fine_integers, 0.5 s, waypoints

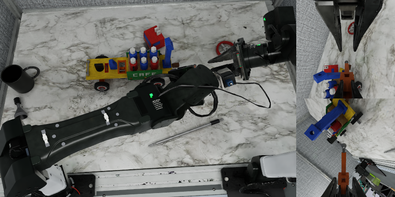R 301 -170 226, 13 83 -54, -71 -31 -64, 24. L 264 -109 242, 70 -44 -56, -71 -31 -64, 11. Camera -24 27 790, 38 -1 -93, -5 -100 -1
30089,-16975,22603,-19636,9054,3219,2374,26354,-10873,24166,-19956,17535,-13843,1147

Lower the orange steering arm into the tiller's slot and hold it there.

30284,-16900,22781,-19601,9015,3438,2482,26356,-10873,24172,-19939,17532,-13854,0
